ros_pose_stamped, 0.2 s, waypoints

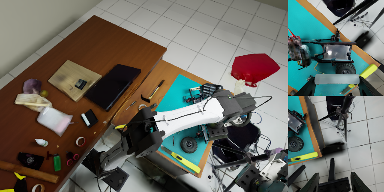R 224 -253 228, 29 -10 -95, -22 -97 4, 54. L 362 -105 138, 12 -13 -98, -75 -66 0, 70. Camera 45 13 784, 40 26 -88, 54 -84 0
right_pose: {position: {x: 0.2244, y: -0.2534, z: 0.2278}, orientation: {x: 0.982, y: -0.107, z: 0.152, w: 0.035}}
right_gripper: {position: 0.0536}
left_pose: {position: {x: 0.3619, y: -0.1046, z: 0.1378}, orientation: {x: 0.908, y: -0.410, z: 0.081, w: 0.036}}
left_gripper: {position: 0.0702}

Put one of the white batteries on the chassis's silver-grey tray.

right_pose: {position: {x: 0.2219, y: -0.2504, z: 0.2257}, orientation: {x: 0.984, y: -0.101, z: 0.142, w: 0.015}}
right_gripper: {position: 0.0541}
left_pose: {position: {x: 0.3613, y: -0.1053, z: 0.1052}, orientation: {x: 0.910, y: -0.410, z: 0.058, w: 0.026}}
left_gripper: {position: 0.0598}
